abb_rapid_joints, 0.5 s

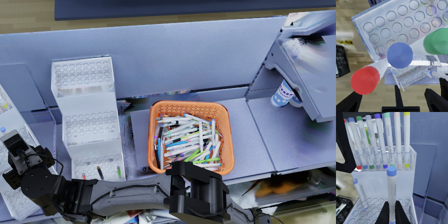R joints 75 125 92 31 43 5, 270 243 247, 86 52 -4, 51 -86 -6, 10. L joints 13 77 98 -85 7 12, 270 357 302, 43 -1 -90, -1 -100 1, 92. Camera -75 7 893, 49 -18 -85, -20 -97 9
T_ROB_R: MoveAbsJ [74.7,124.6,92.2,30.7,43.3,4.6], vmax, fine, tool0;
T_ROB_R: g_MoveTo 9.7;
T_ROB_L: MoveAbsJ [12.8,76.9,97.6,-85.2,6.9,11.8], vmax, fine, tool0;
T_ROB_L: g_MoveTo 92.0;

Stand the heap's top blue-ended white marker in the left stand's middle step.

T_ROB_R: MoveAbsJ [74.7,126.8,92.1,29.7,43.3,4.3], vmax, fine, tool0;
T_ROB_R: g_MoveTo 0.0;
